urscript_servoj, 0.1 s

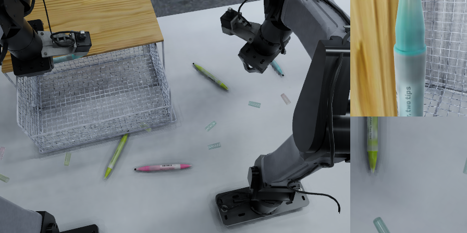R joints -15 83 64 -55 -2 -50, 299 -300 133, 27 -3 -96, 56 -81 18, 43. L joints -12 89 82 -61 -5 78, 355 175 196, 38 2 -93, -93 -1 -38, 12. Camera -124 -4 703, 48 -11 -87, -23 -97 0
servoj([-0.2630, 1.4473, 1.1143, -0.9525, -0.0326, -0.8812]) # right
rq_move(135) # right
servoj([-0.2066, 1.5582, 1.4329, -1.0576, -0.0872, 1.3625]) # left
rq_move(221) # left

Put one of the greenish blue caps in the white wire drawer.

servoj([-0.3330, 1.6303, 1.2605, -0.9719, -0.1101, -0.8828]) # right
rq_move(134) # right
servoj([-0.2775, 1.4980, 1.4509, -1.1149, -0.1079, 1.2860]) # left
rq_move(255) # left
